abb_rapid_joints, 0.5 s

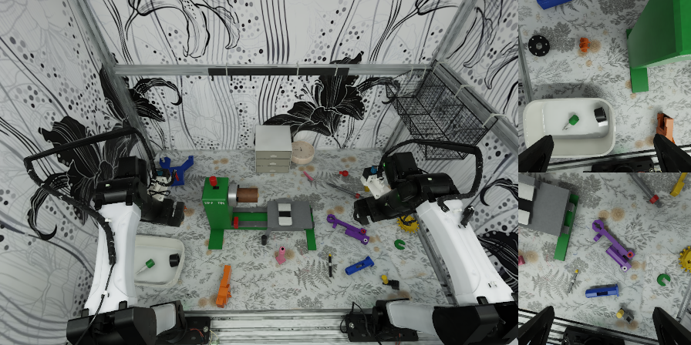R joints 5 74 82 -81 -3 -8, 253 -275 242, 31 7 -95, 23 -97 0, 95. L joints 11 73 83 -82 8 18, 249 330 248, 34 -5 -94, -14 -99 0, 94. Camera -125 60 884, 64 -1 -77, -1 -100 0
T_ROB_R: MoveAbsJ [5.2,74.0,82.3,-80.8,-2.9,-7.7], vmax, fine, tool0;
T_ROB_R: g_MoveTo 95.0;
T_ROB_L: MoveAbsJ [10.5,72.8,83.1,-81.8,8.5,17.8], vmax, fine, tool0;
T_ROB_L: g_MoveTo 94.3;

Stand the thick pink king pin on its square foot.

T_ROB_R: MoveAbsJ [34.4,87.5,82.5,-76.7,-0.5,-12.9], vmax, fine, tool0;
T_ROB_R: g_MoveTo 38.6;
